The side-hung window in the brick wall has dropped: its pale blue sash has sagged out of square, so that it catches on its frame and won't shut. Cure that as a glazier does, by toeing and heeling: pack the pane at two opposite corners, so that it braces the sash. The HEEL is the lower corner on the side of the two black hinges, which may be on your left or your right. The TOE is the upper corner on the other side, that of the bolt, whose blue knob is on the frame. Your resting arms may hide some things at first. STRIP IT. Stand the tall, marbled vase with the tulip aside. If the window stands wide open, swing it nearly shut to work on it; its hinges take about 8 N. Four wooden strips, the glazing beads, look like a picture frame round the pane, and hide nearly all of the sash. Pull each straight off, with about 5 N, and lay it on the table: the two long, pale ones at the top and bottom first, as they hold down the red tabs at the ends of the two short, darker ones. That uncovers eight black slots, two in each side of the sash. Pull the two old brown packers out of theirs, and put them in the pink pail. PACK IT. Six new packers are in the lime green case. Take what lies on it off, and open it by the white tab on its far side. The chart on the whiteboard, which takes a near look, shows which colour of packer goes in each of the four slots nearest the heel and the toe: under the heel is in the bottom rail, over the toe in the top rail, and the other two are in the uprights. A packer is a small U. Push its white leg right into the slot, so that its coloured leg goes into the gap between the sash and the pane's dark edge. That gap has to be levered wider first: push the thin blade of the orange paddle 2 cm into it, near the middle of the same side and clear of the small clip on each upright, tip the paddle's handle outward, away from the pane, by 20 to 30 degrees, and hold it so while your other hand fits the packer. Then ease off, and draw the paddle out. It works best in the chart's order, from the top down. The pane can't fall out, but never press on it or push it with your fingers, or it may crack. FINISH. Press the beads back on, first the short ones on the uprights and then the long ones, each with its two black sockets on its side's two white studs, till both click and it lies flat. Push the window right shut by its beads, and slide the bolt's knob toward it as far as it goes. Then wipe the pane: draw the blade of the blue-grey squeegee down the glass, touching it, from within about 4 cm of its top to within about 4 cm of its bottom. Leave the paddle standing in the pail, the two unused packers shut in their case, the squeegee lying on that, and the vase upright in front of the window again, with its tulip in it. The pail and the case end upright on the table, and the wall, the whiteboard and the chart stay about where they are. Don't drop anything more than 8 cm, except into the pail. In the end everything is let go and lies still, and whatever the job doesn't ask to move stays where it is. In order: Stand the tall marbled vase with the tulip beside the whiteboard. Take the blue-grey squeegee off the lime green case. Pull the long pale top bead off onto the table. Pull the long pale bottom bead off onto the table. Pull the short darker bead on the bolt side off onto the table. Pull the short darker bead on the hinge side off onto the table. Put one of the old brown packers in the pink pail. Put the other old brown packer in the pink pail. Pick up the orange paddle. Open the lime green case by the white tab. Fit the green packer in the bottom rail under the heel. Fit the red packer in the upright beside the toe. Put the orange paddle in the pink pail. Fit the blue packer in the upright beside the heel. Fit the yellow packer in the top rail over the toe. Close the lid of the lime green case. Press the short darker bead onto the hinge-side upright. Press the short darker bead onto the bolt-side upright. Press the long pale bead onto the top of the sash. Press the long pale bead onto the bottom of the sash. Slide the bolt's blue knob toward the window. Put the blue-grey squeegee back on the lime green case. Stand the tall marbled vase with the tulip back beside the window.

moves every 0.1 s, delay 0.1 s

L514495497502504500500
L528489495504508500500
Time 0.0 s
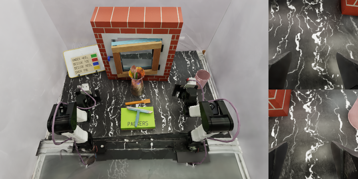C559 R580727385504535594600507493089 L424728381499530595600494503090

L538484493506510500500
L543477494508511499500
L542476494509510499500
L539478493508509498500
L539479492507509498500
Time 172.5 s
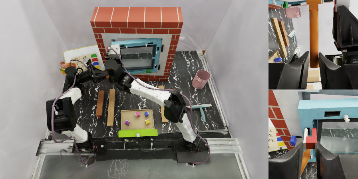C559 R475658402497503600600499503024 L462674382590499544503400491017

R500504501
R500502501
hold
hold
hold
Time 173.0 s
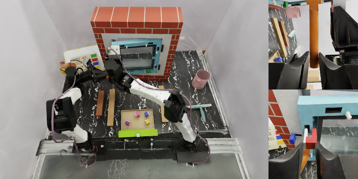C559 R475660402497505600600499503024 L462674382590499544503400491017

R500498501
R500498501
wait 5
R500500501
R500500502
R500500504
R500500504
R500499503
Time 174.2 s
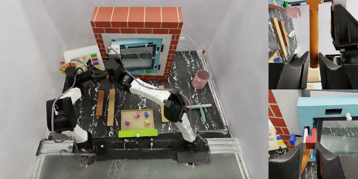C559 R475660403497504600600499503024 L462674382590499544503400491017

hold
hold
hold
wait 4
R500499503
R500499505
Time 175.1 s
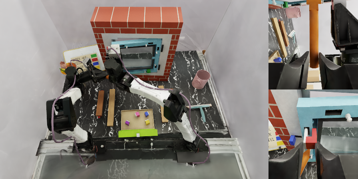C559 R475660403497505600600499503024 L462674382590499544503400491017

R500500506
R499501504
R498501500
R498501499
R499501498
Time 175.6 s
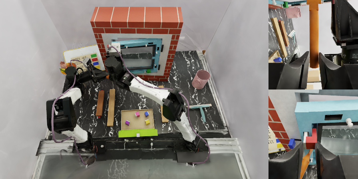C559 R475659406497504600600500503024 L462674382590499544503400491017

R499501497
R499501497
R499501497
R499501497
R499501497
R499501497
R499501497
R499501498
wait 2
R500500502
R500501505
R500500508
R498500510
R499501510
R499502511
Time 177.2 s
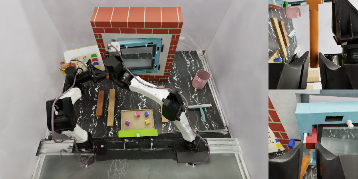C559 R475659407497505600600499503024 L462674382590499544503400491017

R499501512
R499501511500500500490
R499501509
R499501506
R499501506
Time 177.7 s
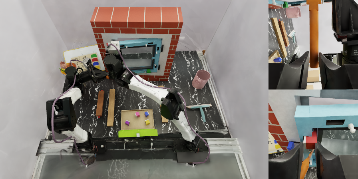C559 R475659409498505600600498502024 L462674382590499544503400491017

R499501506
R499501506
R499501506
R499501506
R499501505
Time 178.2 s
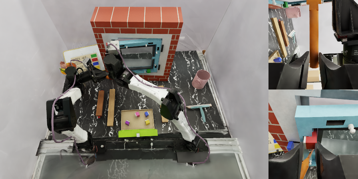C559 R475659409498506600600497502024 L462674382590499544503400491017

R499501505
R499501505
R499501505
R499501505
R499501505
R499501505501499502514 L504501498499495498490
R499501505501499502509 L509501496499490497490
R499501505501499502508 L513501493498486496490
R501501502 L514496494499482496490
R502501493 L510493496499486496490
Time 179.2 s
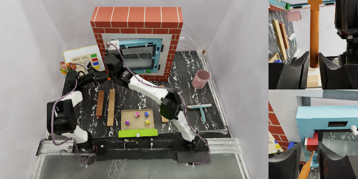C559 R474659409496505600600498504032 L463676380586498551502400493018

R502501485 L506493500500491497490
R502501482 L502493503500495498490
R504500478 L503494503501495499490
R504491474 L504494501501495499490
R505480472 L505494501501494499490
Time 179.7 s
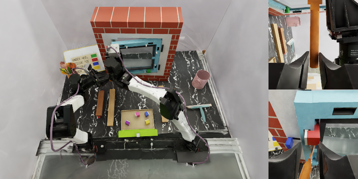C559 R474666409497507600600496503031 L465676379581497558501400494018

R506472470502501503500 L505494500501494499490
R506468470502501504500 L504494500501494499490
R508471474502502504500 L503494500501495499490
R509476478502503503500 L505494499501493499490
R509480482501503503500 L507494498501492499490
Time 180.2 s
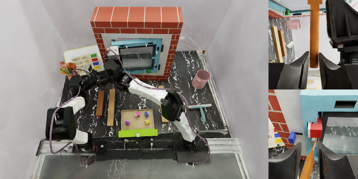C559 R473665405495506600600496505031 L467676379579497561500400494018

R509481483501503502500 L507494498501491499490
R508480483501502502500 L505494499501494499490
R508481483501502502500 L502494500501496499490
R507481484501502502500 L501494500
R506484489 L501494500
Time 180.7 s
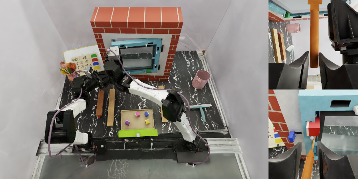C559 R474663403496506600600497504031 L469676379575496566500400494018

R505492495 L501494500
R503503500 L501494500
R500509502498500497500 L500495500
R499510502498499497500 L499495500
R498508502 L499496500
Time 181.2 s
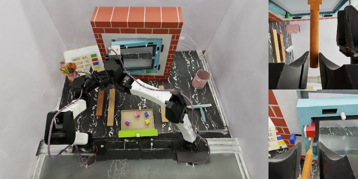C559 R476658400498504600600500502031 L469676379574496567500400495018

R497507502 L500496500
R496505501 L500496500
R496505501 L500496500
R496504501 L499497500
R497504501 L500497500
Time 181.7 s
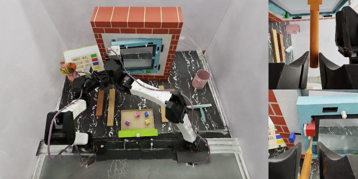C559 R476659400497505600600498503031 L469676379574496567500400495017

R497504501 L500497500
R498504501 L501497500
R498504501 L500497500
R499504501 L500497500
R499504501 L500497500
R499504501 L501498500
R499503501 L501498500
R499503501 L500498500
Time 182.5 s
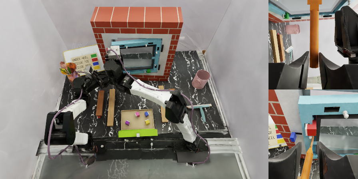C559 R475659400496505600600498504031 L469676379574496567500400494017

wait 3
R501498500
R501498500
R501498500
R501497500
R501497500
R513497492496500502510 L500501494
R526497485492500503510 L500501488
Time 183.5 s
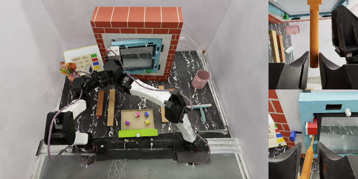C559 R475661400497506600600498504032 L469675379574495567500400493017

R534496480489500502508 L500502484
R544484475488500504500 L500505479
R550475474488500507500 L499511479496501501490
R550480476488501505500 L499513481495500501490
R550488475486501504500 L499515481494500501490
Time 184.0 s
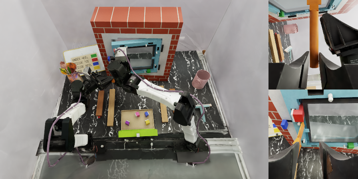C559 R485662393495518598600500505041 L469672373574492567500401488017

R547496474484500502500 L498517481493500500490
R544503474484499501500 L498519482493500500490
R546502473483500501500 L498519482493501501490
R548500471484500501500 L498518481493500501490
R543498473486500501500 L497518484493500500490
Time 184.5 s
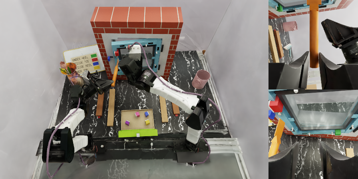C559 R499660386494534594600505504041 L469672366574491567500401487017

R536505477488500501500 L497518489492500500490
R528513481490500501500 L497519496492500500490
R518524487493500500500 L498519499491500500490
R511528491496500500500 L498518499492500500490
R507516495 L513518499493499500490
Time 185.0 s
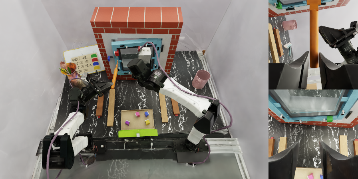C559 R509666379494547588600505504041 L469672363573491567500401487017

R503498499502501504500 L528518499494498500490
R502483501504501506500 L535516500495496500490
R502480501504501506500 L540512502498494500490
R503481500504501505500 L536511508499490500490
R504481500504501504500 L532512510500489501490
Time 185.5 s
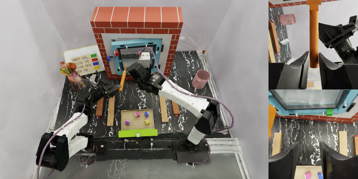C559 R509672378495549587600504504041 L481674360576492565498400491017

R504482500504501504500 L533511511501488501490
R503486501503501503500 L531505512504487500490
R502492501 L530500511505488500490
R501497502 L520495511506490499490
R501499502 L514488512508490499490
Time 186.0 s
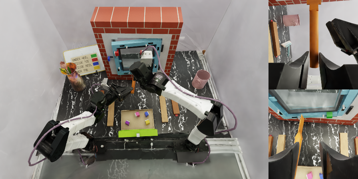C559 R510668378493547588600508504041 L497681360572497570501400495017

R500499502 L513484511508491498490
L515485509508493498490
L517488505507495499490
R500503501 L513490506506495499490
R501504501 L511489505506496499490
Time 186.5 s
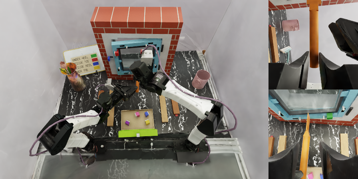C559 R510667378493546589600509504041 L502680362567495574501400492017

R500504501 L510489505506496498490
R500504500 L510489504506497499490
R500504500 L511490503505497499490
R500504500 L509489503505498499490
R500504500 L506489503505498499490
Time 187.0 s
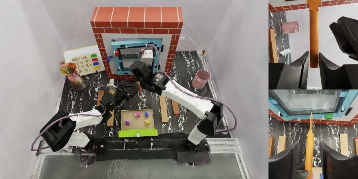C559 R510667378493546589600508503041 L506680362565494576501400491017

R499504500 L504491503505498499490
R500503500 L503492502505499499490
R500502500 L503492502504499499490
L503492502504500500490
L503493501503500500490
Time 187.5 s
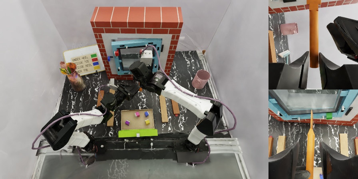C559 R510667379494546589600508503041 L506679363564492576501401489017

L503494500
L502498499
hold
hold
hold
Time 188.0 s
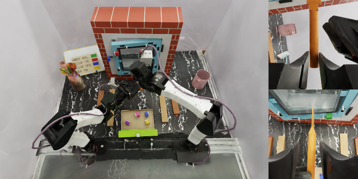C559 R510667378494546589600508503041 L507677363564490576501401487017

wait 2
R500505500
R500509500499501500500
R500513500
R500517500
R499520500499502500500
R498516501
R498511502501502503500
R497511502502502503500
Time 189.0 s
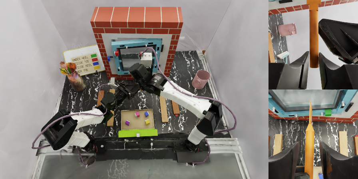C559 R511672378495548588600506502041 L507677363564490576501401487017

R497512502501502502500
R497510502502502502500
R497506502502502502500
R497506501
R497505500
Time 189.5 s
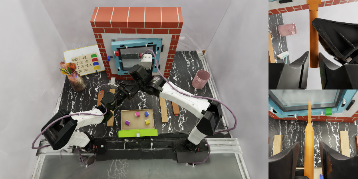C559 R511675379496548588600507500041 L507677363564490576501401487017

R497505500
R497505500
R497505500
R498505500500500501460
R498502500500500501460
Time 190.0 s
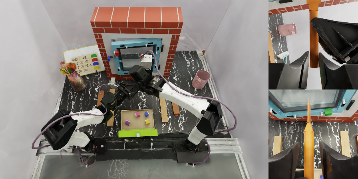C559 R511675379497547588600508499035 L507677363564490576501401487017

R499501500500500501471
R499501499500500500482
R499500500500500500482
R500500500500500500482
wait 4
R514495502498499500490 L500500500500500500514
R528490504495498499490 L500500500501500500513
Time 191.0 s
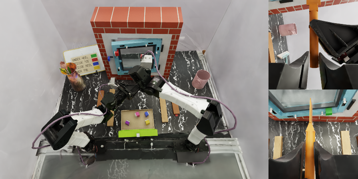C559 R510676379497547588600508499018 L507678363564490576501401487017

R533487503494496499490 L500500500501500500512
R542481502492495499490 L494501493
R543475498492492500490 L489502485
R537475495493491500490 L486503482
R529475499494491500490 L484506478501501502517
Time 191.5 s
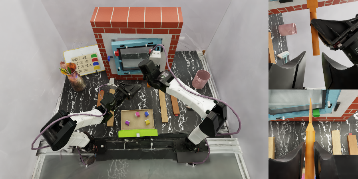C559 R523675383499554584600507496018 L506677361564490576500401486029

R521475503495491500490 L487511478501503505517
R512478508497491500490 L492519480501506511513
R508483512498493500490 L498525482502509517500
R502491515498493500490 L504529485504512522500
R498495518498494499490 L508533487505515526500
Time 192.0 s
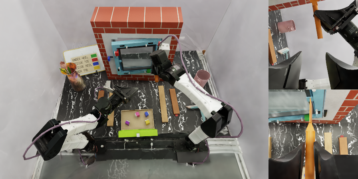C559 R532669387496557582600508499018 L502676355567489573503402482046

R498495513498494500490 L509533489507516527500
R498491506500495500490 L511528490508518527500
R498488500501495501490 L512524489509519527500
R498486498501495501490 L511526489509519527500
R498486498501495501490 L510530489508519528500
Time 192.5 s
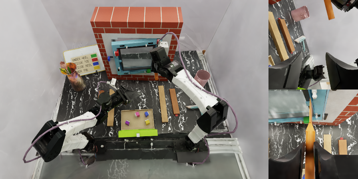C559 R532672391496559581600506500018 L505683352579503561525407472046

R498486498501496501490 L509533489508518528500
R499487499501497501490 L508533490507518528500
R501492499 L507532490508518528500
R502497498 L507531489507519528500
R502500498 L507532487507519528500
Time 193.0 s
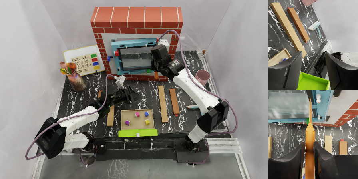C559 R531668392493558581600507504018 L509689351585522548544421458046

L507532486507520527500
L506533484507520527500
L506532484507520527500
R500498500 L505530485507520527500
R500498500 L504529485507520527500
